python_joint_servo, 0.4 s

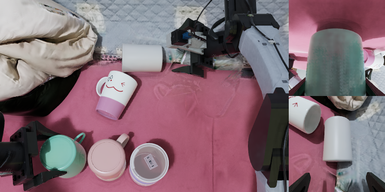R joints 6 139 117 -51 -50 -90, 506 -68 97, 10 78 -62, 95 10 28, 91. L joints 13 70 36 -48 45 -99, 212 175 119, 24 -68 -70, 94 33 1, 80. Camera 108 -23 744, 38 4 -92, 9 -100 0
right.servo_j([0.105, 2.433, 2.038, -0.888, -0.872, -1.568])
right.gripper.move(0.091)
left.servo_j([0.221, 1.225, 0.624, -0.845, 0.791, -1.736])
left.gripper.move(0.080)

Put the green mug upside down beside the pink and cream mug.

right.gripper.move(0.092)
left.servo_j([0.193, 1.257, 0.547, -0.703, 0.773, -1.791])
left.gripper.move(0.039)
